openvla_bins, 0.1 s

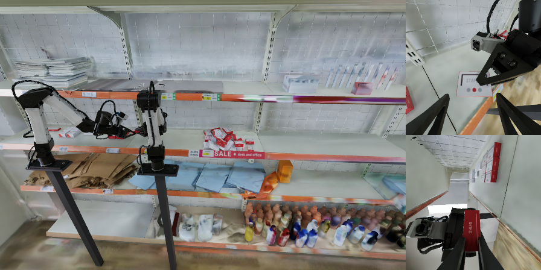R -418 -27 1171, -96 8 26, 20 86 48, 18. L -455 -20 1162, 69 9 72, 69 23 -69, 78. Camera 666, 0 -87 -49

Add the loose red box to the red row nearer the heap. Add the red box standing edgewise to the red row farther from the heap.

128 128 128 128 128 128 0 129 128 129 128 127 129 215
